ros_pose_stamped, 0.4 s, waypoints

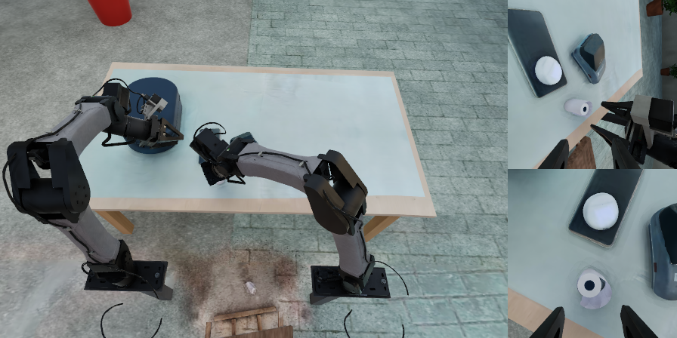R 302 75 90, 42 22 -88, 48 -88 0, 53. L 359 198 168, 17 -81 -57, -19 -59 78, 40. Camera -132 -27 843, 51 -1 -86, 2 -100 2
right_pose: {position: {x: 0.3020, y: 0.0751, z: 0.0902}, orientation: {x: -0.939, y: -0.240, z: -0.239, w: 0.058}}
right_gripper: {position: 0.0529}
left_pose: {position: {x: 0.3587, y: 0.1976, z: 0.1683}, orientation: {x: 0.884, y: -0.046, z: 0.117, w: 0.449}}
left_gripper: {position: 0.0402}

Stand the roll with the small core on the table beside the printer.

right_pose: {position: {x: 0.3127, y: 0.0859, z: 0.0673}, orientation: {x: -0.938, y: -0.240, z: -0.241, w: 0.062}}
right_gripper: {position: 0.0520}
left_pose: {position: {x: 0.3587, y: 0.1976, z: 0.1683}, orientation: {x: 0.885, y: -0.045, z: 0.117, w: 0.449}}
left_gripper: {position: 0.0400}
